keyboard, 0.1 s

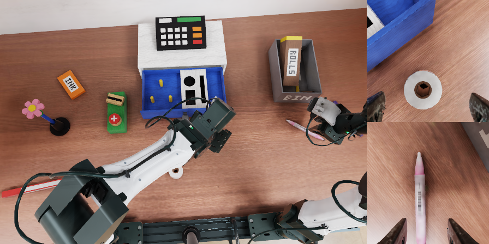R 416 727 239, -27 92 27, 54 -9 84, 35. L 83 696 216, 28 88 38, 81 -1 -58, 70. Camera 786, 0 95 32, 100 0 0

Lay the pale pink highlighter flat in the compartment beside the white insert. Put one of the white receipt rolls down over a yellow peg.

R> a2 f7 w1 k1 x2 L> d1 f7 w1
